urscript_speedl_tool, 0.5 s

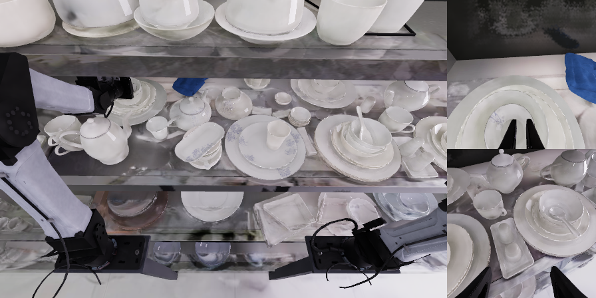R 632 393 274, 33 57 75, 91 1 -41, 66. L -331 433 592, 1 40 91, 100 6 -4, 12. Camera 566, 1 81 58, 100 -1 0

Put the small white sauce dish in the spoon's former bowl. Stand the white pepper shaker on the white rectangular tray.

speedl(in_tool([0.000, 0.000, 0.000, 0.00, 0.00, 0.00]), a=5) # right
rq_move(76) # right
speedl(in_tool([0.016, 0.061, -0.036, -0.01, 0.28, 0.00]), a=5) # left
rq_move(193) # left
